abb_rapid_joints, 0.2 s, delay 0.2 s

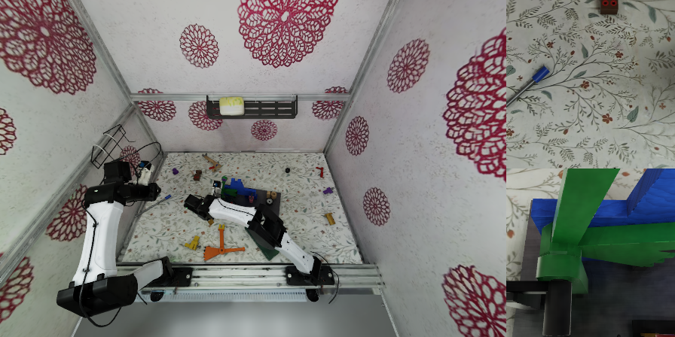R joints 64 134 116 -56 42 69, 324 105 100, 71 -13 -70, -17 -98 0, 27. L joints 15 66 78 -67 10 15, 275 344 271, 57 -4 -82, -7 -100 0, 25. Camera -118 -61 887, 64 -1 -77, -1 -100 0
T_ROB_R: MoveAbsJ [64.3,134.1,115.6,-56.5,42.4,68.6], vmax, fine, tool0;
T_ROB_R: g_MoveTo 26.7;
T_ROB_L: MoveAbsJ [14.6,65.7,78.1,-67.1,10.0,14.7], vmax, fine, tool0;
T_ROB_L: g_MoveTo 24.5;

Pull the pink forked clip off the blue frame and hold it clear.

T_ROB_R: MoveAbsJ [63.2,118.0,94.3,-50.0,43.3,67.7], vmax, fine, tool0;
T_ROB_R: g_MoveTo 43.8;
T_ROB_L: g_MoveTo 23.5;
